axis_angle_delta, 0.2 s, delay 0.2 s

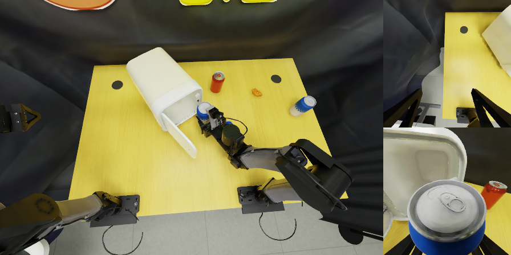R 345 -86 108, 87 44 -22, 46 -89 5, 66. L 272 474 311, 48 2 -87, 2 -100 -2, 92. Camera 58 7 717, 35 -5 -94, -7 -100 3

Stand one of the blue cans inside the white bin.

right position: -2.3 5.5 -0.9; rotation: 0.19 0.33 0.92 8.2; gripper: 5.0
left position: 0.0 0.0 0.0
